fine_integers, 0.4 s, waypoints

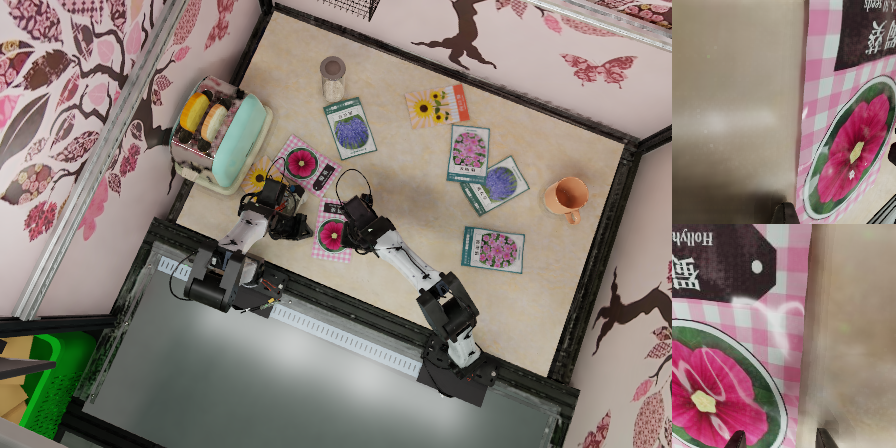R 192 84 21, -6 25 -97, 22 -94 -25, 37. L 164 202 12, 12 -64 -76, 19 -74 65, 0. Camera 6 54 1421, 15 6 -99, 37 -93 0
19203,8383,2108,-28677,-3325,440,3749,16416,20183,1177,24200,2816,626,0

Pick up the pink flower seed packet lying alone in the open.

19073,7900,898,-28805,-3054,520,3704,16634,20574,288,24334,2750,827,0
